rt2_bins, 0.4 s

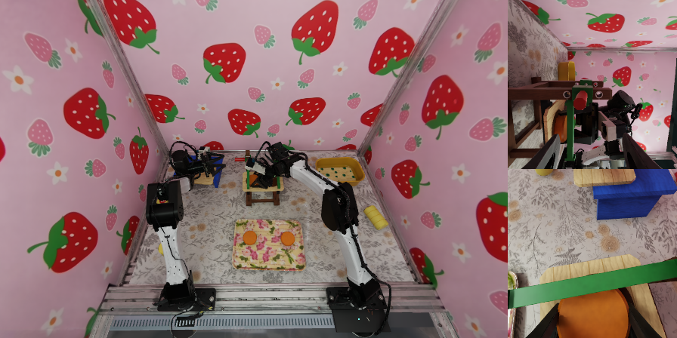R 455 59 124, 12 70 -70, 99 -17 0, 60. L 517 206 187, 31 -95 0, 0 0 100, 62. Camera -116 63 893, 64 0 -77, -1 -100 0

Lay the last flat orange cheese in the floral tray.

0 128 118 132 128 128 128 134 131 115 127 129 127 127 89
